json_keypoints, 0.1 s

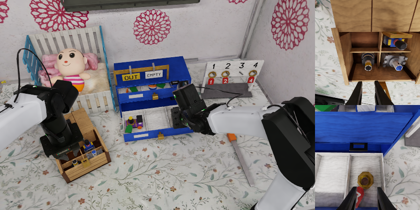R 395 -179 74, 70 0 -72, 0 -100 0, 34. L 285 191 103, 0 0 -100, 36 -93 0, 21. Camera -119 2 745, 65 -12 -76, -18 -98 0
{"right": {"points": [311.9, -178.8, 160.0, 395.3, -152.2, 73.7, 395.3, -205.8, 73.8]}, "left": {"points": [285.3, 190.9, 222.6, 292.4, 171.8, 102.6, 277.8, 210.1, 102.7]}}

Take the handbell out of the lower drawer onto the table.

{"right": {"points": [320.3, -179.3, 158.6, 405.6, -152.4, 74.2, 405.1, -206.7, 73.9]}, "left": {"points": [285.5, 190.9, 222.6, 292.5, 171.9, 102.6, 277.8, 210.0, 102.7]}}
